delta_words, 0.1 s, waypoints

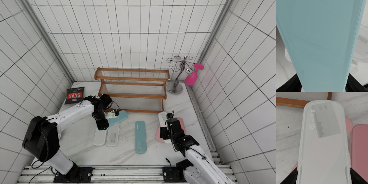R 192 723 292, -4 79 61, 100 0 7, 72. L -233 716 327, -4 100 -1, 44 1 -90, 73. Camera 791, 0 76 65, 100 0 0

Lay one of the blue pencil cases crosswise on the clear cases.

R right 0 tipaway 0 close 41 L left 21 up 15 away 12 cw 16 tipright 2 close 40
